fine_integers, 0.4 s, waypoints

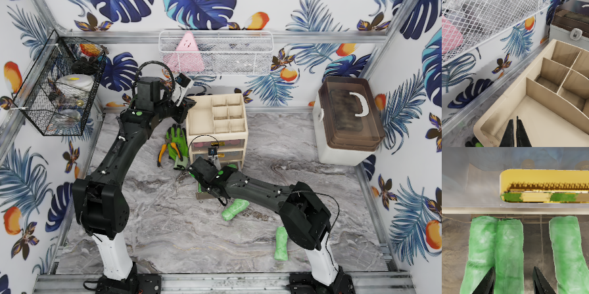R 356 36 80, 57 2 -82, 8 -100 3, 39. L 530 113 295, 63 -64 -44, -73 -68 -4, 5. Camera -86 26 944, 56 -1 -83, -1 -100 1
35646,3560,7984,29866,1387,9427,3906,52999,11306,29509,21714,-9706,13805,504

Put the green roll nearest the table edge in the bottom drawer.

23331,-7779,11588,29477,-1012,9480,6424,52582,11587,26986,22325,-9433,12750,540
